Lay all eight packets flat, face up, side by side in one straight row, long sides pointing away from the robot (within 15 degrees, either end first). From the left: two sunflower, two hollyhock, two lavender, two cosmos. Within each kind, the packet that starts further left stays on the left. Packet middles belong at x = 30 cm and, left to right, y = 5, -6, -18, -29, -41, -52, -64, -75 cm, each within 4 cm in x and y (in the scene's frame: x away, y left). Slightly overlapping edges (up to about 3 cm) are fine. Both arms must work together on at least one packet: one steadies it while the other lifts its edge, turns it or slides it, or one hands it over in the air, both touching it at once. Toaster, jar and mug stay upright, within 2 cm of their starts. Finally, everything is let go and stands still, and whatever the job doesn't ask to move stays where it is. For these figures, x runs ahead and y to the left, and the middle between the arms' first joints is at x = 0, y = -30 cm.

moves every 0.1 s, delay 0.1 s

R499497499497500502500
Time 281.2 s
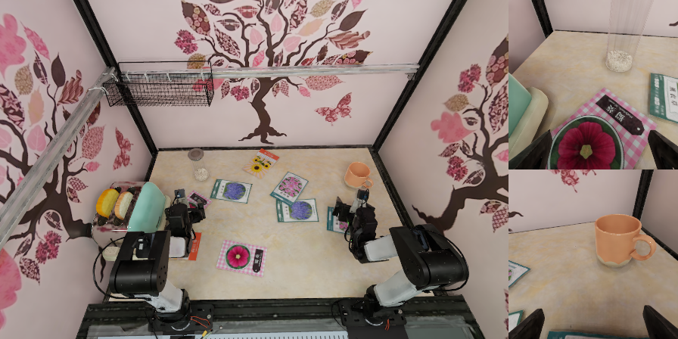C551 R596701375517530594598503481094 L433706376485542589598499517094

R498495497495500504500
R496490497494500506500
R495486498494501507500
R495489498491501508500
R495495496489501508500
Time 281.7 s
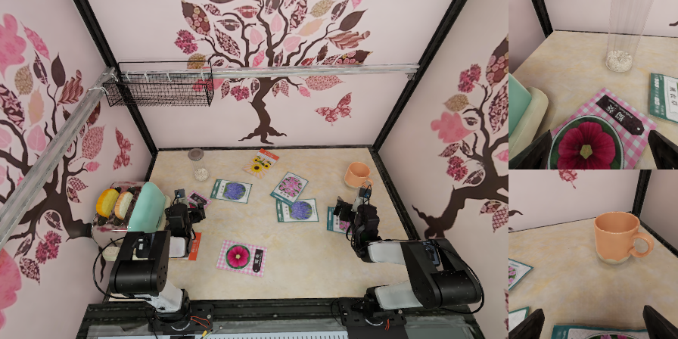C551 R596697374517537591598506479094 L433706376485542589598499517094

R493497494487501509500
R492498493486501510500
R491497492485501510500
R491496491485501511500
R491498490484501511500
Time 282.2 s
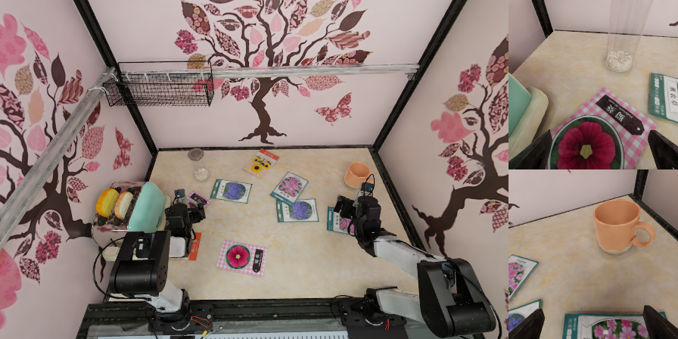C551 R594695373514552584596513476094 L433706376485542589598499517094

R490499488483502512500
R490499487481503513500
R489498486480503514500
R489498485479504514500
R489501483478505514500
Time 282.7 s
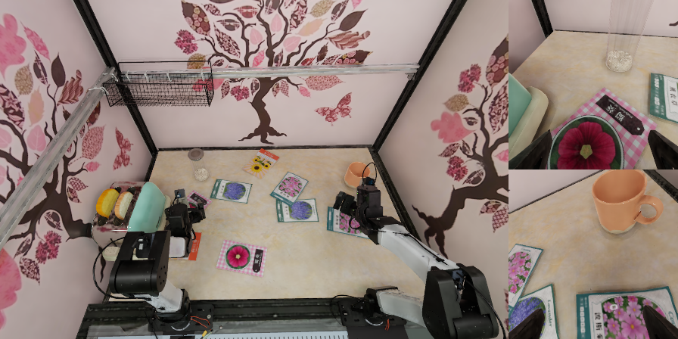C551 R591693370508569571593521470094 L433706376485542589598499517094

R489507482476506514500
R489510480474506514500
R489510480474506514500
R489509480474507514500
R489509480474507513500
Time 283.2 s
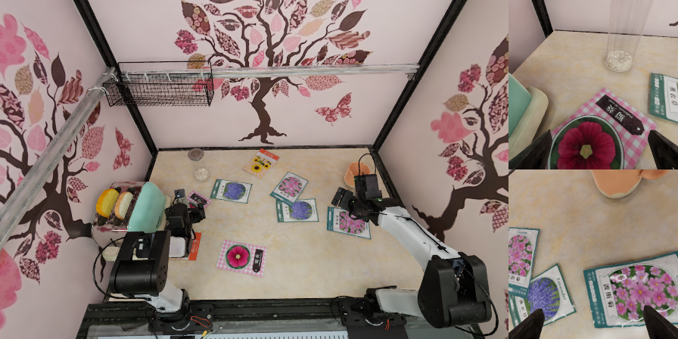C551 R587695366499587549587525458094 L433706376485542589598499517094

R490510480474508513500
R491511479474508512500
R491511479474508511500
R490512479474508511500
R490513479474509510500
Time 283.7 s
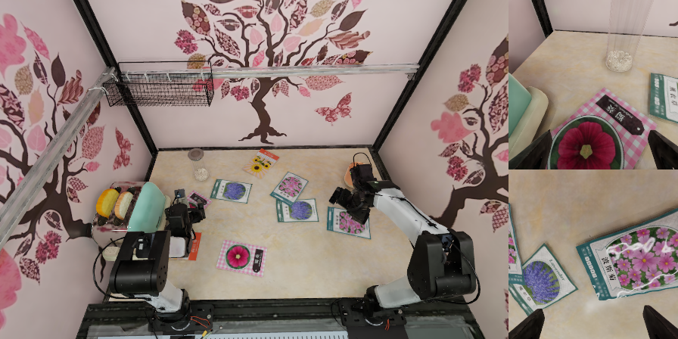C551 R584700362490597521580521443094 L433706376485542589598499517094

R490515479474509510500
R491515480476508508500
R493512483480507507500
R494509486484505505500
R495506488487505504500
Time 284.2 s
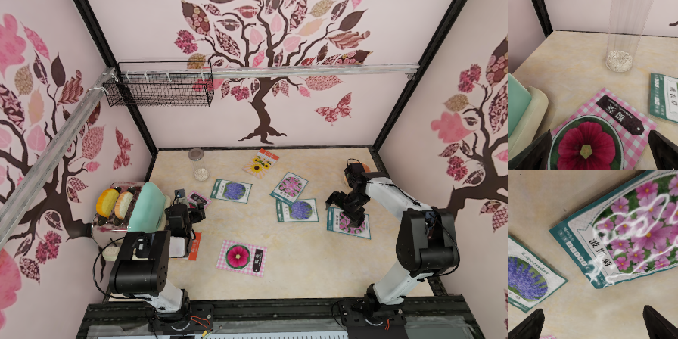C551 R581707358482598497573511433094 L433706376485542589598499517094

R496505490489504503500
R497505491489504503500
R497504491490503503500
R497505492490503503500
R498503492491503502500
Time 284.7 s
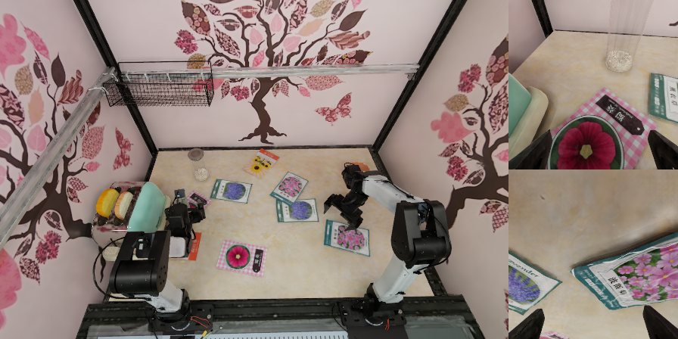C551 R580710356479597489571507430094 L433706376485542589598499517094

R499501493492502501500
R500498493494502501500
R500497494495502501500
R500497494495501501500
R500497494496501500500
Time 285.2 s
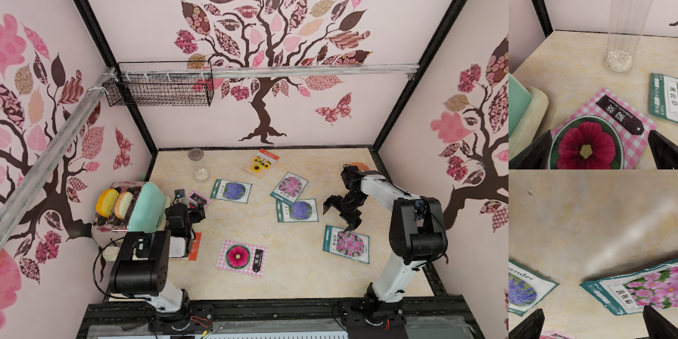C551 R579711356478596486570506429094 L433706376485542589598499517094

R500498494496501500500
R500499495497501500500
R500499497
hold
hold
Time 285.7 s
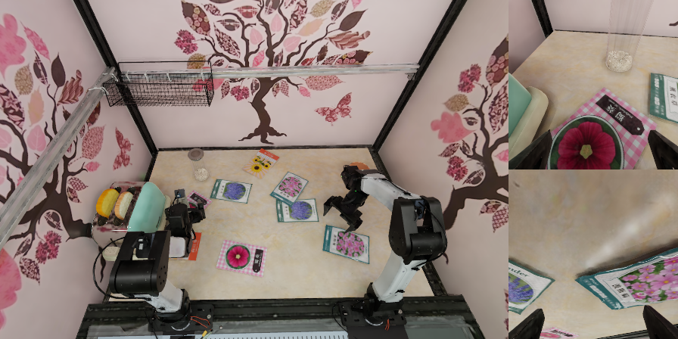C551 R580710354478596483569503428094 L433706376485542589598499517094

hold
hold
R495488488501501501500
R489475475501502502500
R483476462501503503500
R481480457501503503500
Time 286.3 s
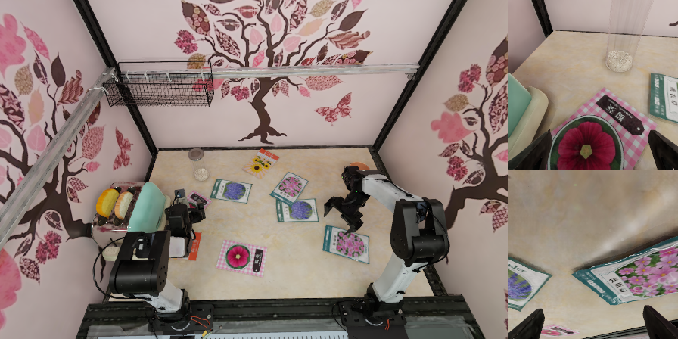C551 R578707350476596484567504426094 L433706376485542589598499517094

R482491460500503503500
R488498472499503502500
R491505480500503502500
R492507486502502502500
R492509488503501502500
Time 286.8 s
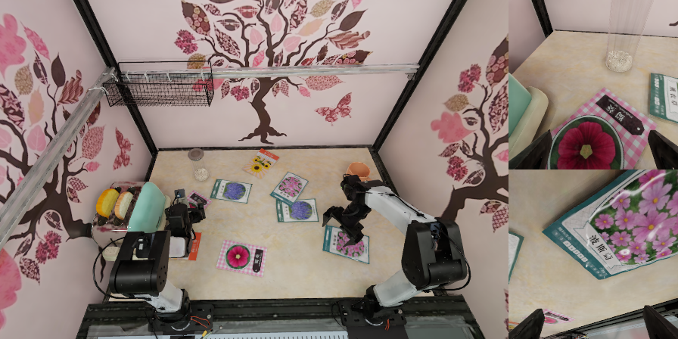C551 R574706338474595482564503424094 L433706376485542589598499517094

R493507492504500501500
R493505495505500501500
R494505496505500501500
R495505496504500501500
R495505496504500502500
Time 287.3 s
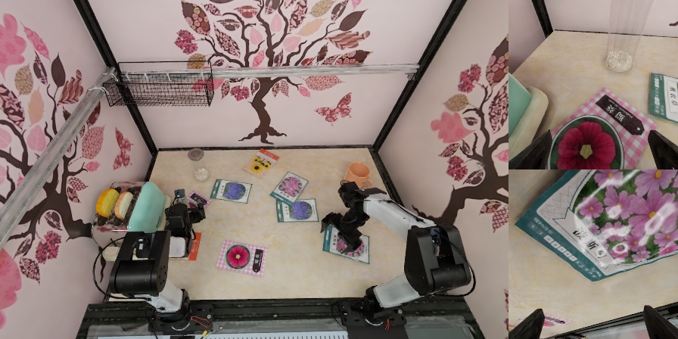C551 R572709335473595482563504423094 L433706376485542589598499517094

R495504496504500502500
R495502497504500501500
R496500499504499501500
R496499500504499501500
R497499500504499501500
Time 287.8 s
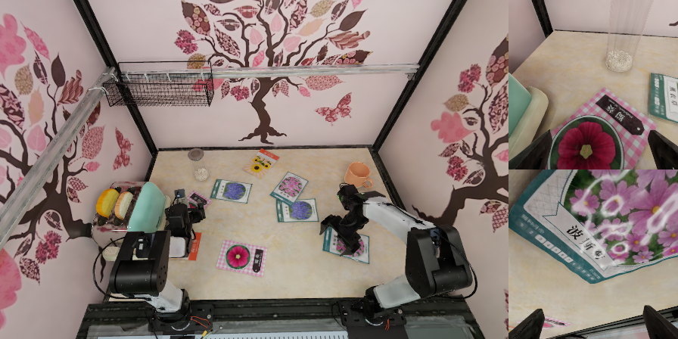C551 R572710334472594483563504422094 L433706376485542589598499517094

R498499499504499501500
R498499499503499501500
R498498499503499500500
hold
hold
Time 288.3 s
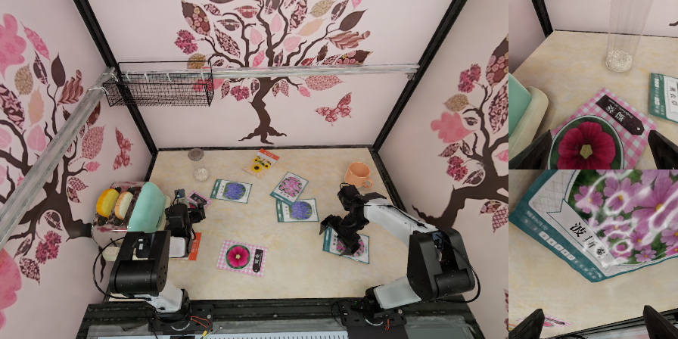C551 R571710334471595485563507423094 L433706376485542589598499517094

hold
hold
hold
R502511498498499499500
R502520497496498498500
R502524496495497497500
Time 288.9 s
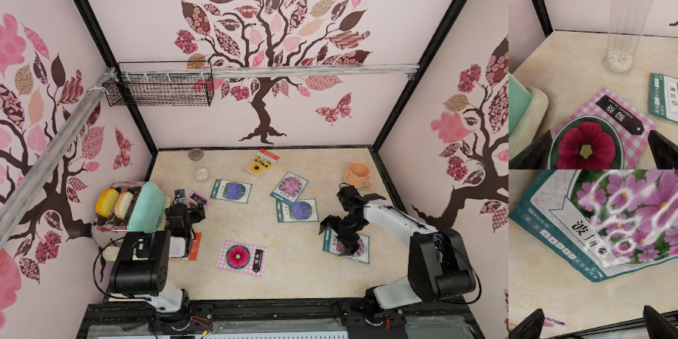C551 R571711333471595485563507423094 L433706376485542589598499517094

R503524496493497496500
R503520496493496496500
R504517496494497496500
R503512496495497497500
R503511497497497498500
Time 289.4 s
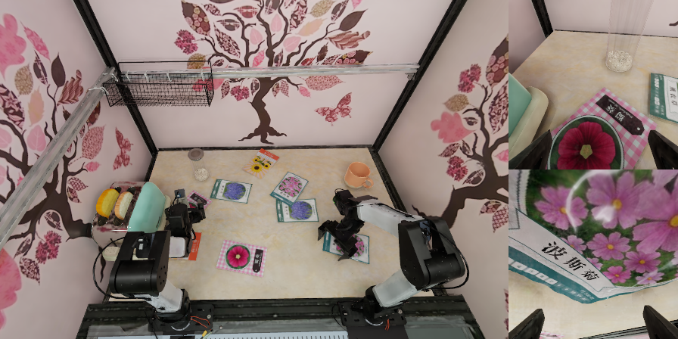C551 R572718332475594477564499423094 L433706376485542589598499517094

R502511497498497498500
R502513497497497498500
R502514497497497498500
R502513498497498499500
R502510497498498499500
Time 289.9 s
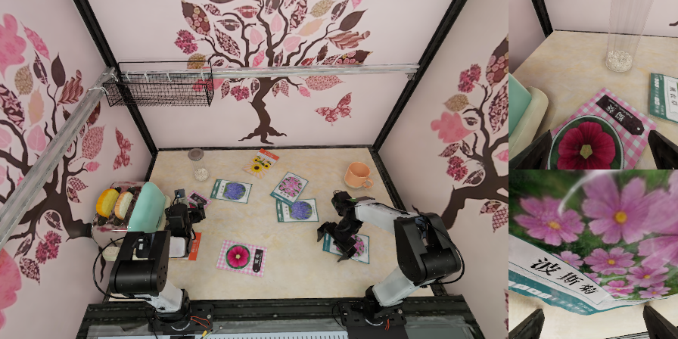C551 R572721332476594476565497424094 L433706376485542589598499517094

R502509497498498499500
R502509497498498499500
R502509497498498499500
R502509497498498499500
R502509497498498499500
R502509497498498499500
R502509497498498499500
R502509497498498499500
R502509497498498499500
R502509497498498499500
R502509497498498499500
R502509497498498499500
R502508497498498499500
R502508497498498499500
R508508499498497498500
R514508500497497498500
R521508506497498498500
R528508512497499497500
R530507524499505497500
